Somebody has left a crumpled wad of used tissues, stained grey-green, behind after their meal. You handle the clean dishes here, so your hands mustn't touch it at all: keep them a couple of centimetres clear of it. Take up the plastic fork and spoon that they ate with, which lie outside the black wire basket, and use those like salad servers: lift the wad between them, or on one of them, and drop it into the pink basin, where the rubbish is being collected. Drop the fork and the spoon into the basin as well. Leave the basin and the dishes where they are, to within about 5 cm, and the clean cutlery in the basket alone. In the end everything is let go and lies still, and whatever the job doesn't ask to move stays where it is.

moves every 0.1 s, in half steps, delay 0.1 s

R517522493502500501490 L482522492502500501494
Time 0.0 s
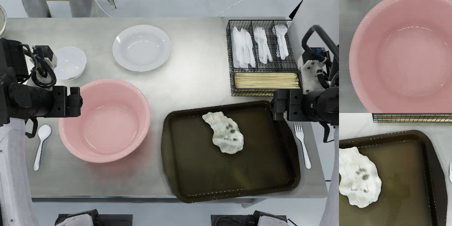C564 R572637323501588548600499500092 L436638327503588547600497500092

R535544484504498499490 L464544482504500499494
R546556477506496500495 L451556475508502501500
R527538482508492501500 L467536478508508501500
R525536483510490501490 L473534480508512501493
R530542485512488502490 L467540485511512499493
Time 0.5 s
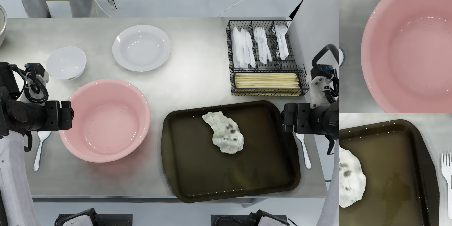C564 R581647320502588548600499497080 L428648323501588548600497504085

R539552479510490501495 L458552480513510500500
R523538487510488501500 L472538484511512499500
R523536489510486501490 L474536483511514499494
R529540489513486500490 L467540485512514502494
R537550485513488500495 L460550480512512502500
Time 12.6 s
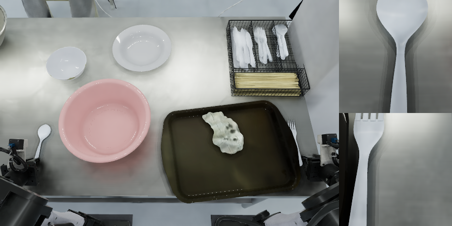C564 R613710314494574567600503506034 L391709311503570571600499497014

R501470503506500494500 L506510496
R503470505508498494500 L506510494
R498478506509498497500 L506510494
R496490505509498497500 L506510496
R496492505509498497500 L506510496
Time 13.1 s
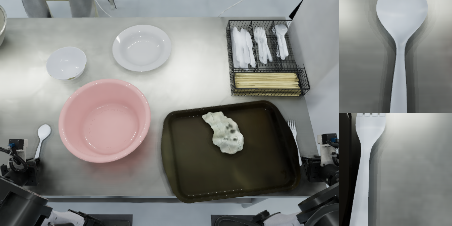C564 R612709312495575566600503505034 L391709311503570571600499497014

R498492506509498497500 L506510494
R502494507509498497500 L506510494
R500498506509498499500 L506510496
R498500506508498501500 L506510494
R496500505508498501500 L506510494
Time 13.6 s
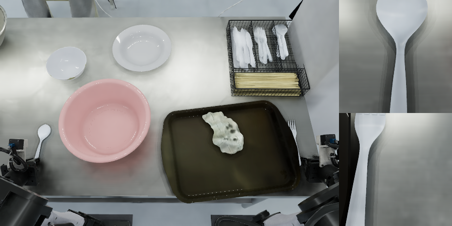C564 R613710313496575566600501506034 L391709311503570571600499497014

R495500503506498502500 L506510496
R495502503 L506510494
R496502501 L506510494
R496502501 L506510494
R496502501 L506510496
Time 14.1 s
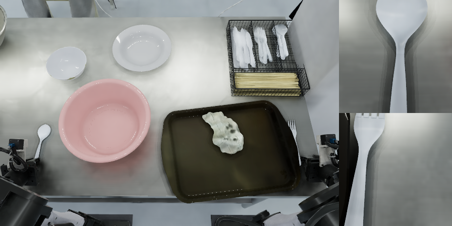C564 R613710313496574567600500506034 L391709311503570571600499497014

R496502501 L506510496
R496502499 L506510494
L506510496
R496502499 L506510496
R496500499 L506510494
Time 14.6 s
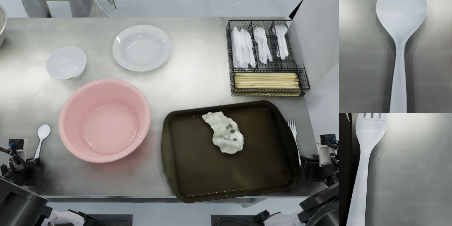C564 R613710313495573568600501506034 L391709311503570571600499497014

R496500499 L506510494
L506510496
L506510494
L506510494
L506510496
R509496499500500500495 L506510496
R517490499500500500495 L506510496
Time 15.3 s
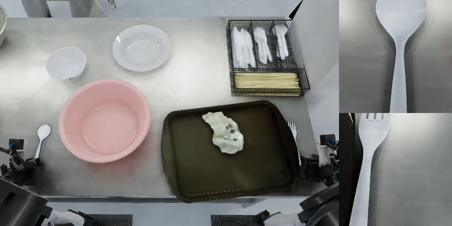C564 R612710314494572569600501507034 L391709311503570571600499497014

R522476510501496498494 L506510494
R525464521499492496494 L506510494
R517456550503482492494 L506510496
R512450578506472487494 L506510494
R511452575508474488494 L506510496
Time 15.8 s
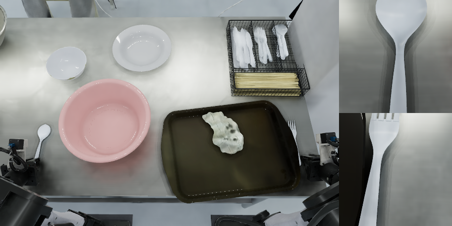C564 R611709315487574565599507513023 L391709311503570571600499497014

R501464578510472489494 L506510496
R496472581509470491494 L506510494
R491476583509468492494 L506510494
R494478574511474491494 L506510494
R499480565513478492495 L506510496
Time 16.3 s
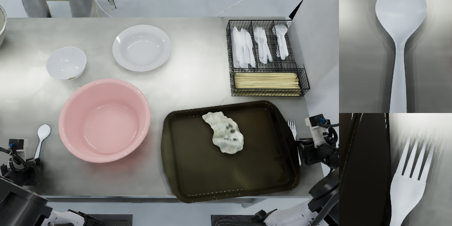C564 R606708327474575561595506532013 L391709311503570571600499497014

R500484557513482494495 L506510496
R501486553511484493495 L506510494
R504486544509488492495 L506510494
R508490534508492494500 L506510494
R512496527508496494500 L506510496
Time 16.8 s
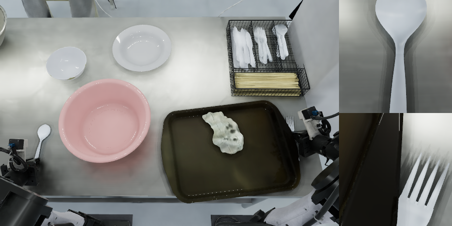C564 R604709333469574560591505541000 L391709311503570571600499497014

R513496525508498494500 L506510496
R512498521504498493500 L506510494
R511502518502498494500 L506510494
R509506516502498494500 L506510496
R509508516502498494500 L506510496
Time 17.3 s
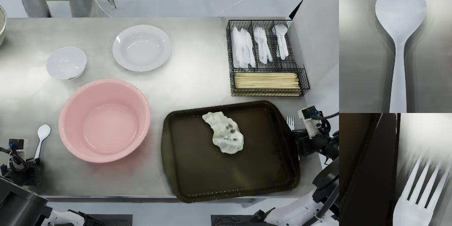C564 R604709335468572562590504542000 L391709311503570571600499497014

R510508514500500494500 L506510494
R509506511 L506510494
R508506509 L506510496
R508506509 L506510496
R508506509 L506510494
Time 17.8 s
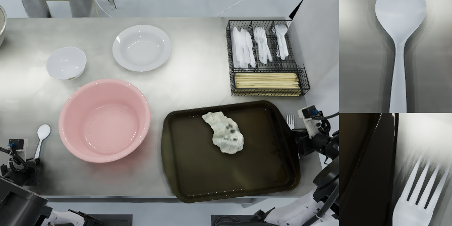C564 R604709336468571563590503543000 L391709311503570571600499497014

R508506507 L506510494
R507506504 L506510494
R508506503 L506510494
R508506503 L506510496
R508506503 L506510494
R508506501 L506510494
R508506501 L506510494
R508506503 L506510496
R508506501 L506510496
R508506501 L506510494
R508506501 L506510494
R515506501 L506510496
R522508499 L506510494
R532508498 L506510494
R538508494 L506510494
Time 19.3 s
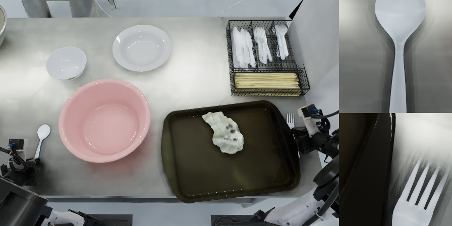C564 R605709337467570563590502544000 L391709311503570571600499497014

R535508491 L506510494
R540508488496502492500 L506510494
R542508487496504492500 L506510494
R547508486494504492500 L506510496
R543508485494504492500 L506510496
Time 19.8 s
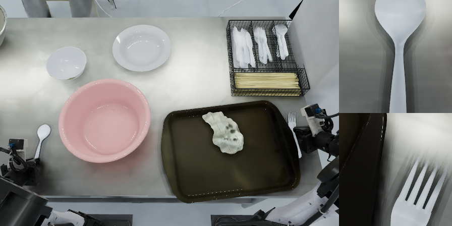C564 R607709338465569563589503545000 L391709311503570571600499497014

R542508487494504492500 L506510494
R543508485494506492500 L506510494
R540506486494506492500 L506510496
R532506485494504492500 L506510494
R530506487494504492500 L506510494
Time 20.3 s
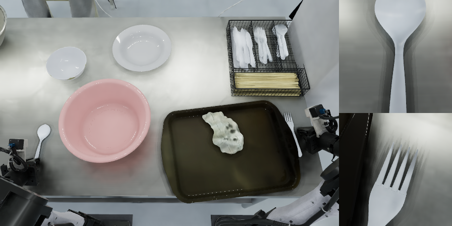C564 R610710337466569563589503545000 L391709311503570571600499497014

R529506489496504492500 L506510494
R529506489496506494500 L506510494
R527506488494506494500 L506510494
R527506488494506494500 L506510494
R527506488494506494500 L506510494
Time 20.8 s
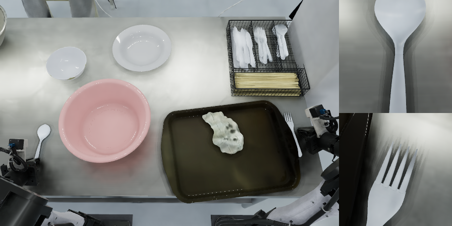C564 R610710337466569563589503546000 L391709311503570571600499497014

R523506489496504494500 L506510494
R513506492495502496500 L506510494
R506506494 L506510494
R506504496 L506510494
R506504496 L506510494
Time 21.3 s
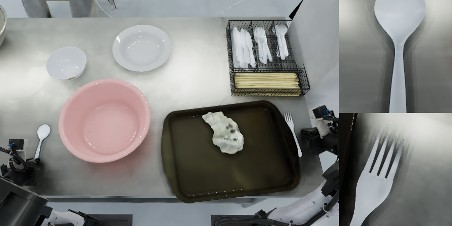C564 R613710336468571563590502544000 L391709311503570571600499497014

R506504496 L506510494
R503504497 L506510494
R503504497 L506510494
R501504496 L506510494
R501504496 L506510494
R501504496 L506510496
R501504496 L506510494
R501504496 L506510494
R503490497 L506510494
R506476496 L506510494
R505456510501502498520 L506510496
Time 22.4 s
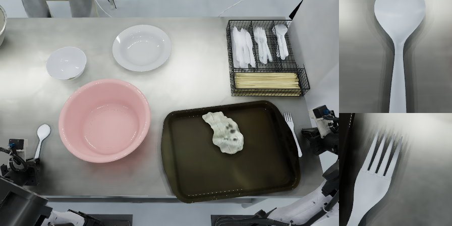C564 R614710336468572562590502544000 L391709311503570571600499497014

R499436529505500497520 L506510494
R482428559509498499538 L506510494
R468420589516496501527 L506510494
R461420592520494504513 L506510494
R452430594520496509500 L506510494
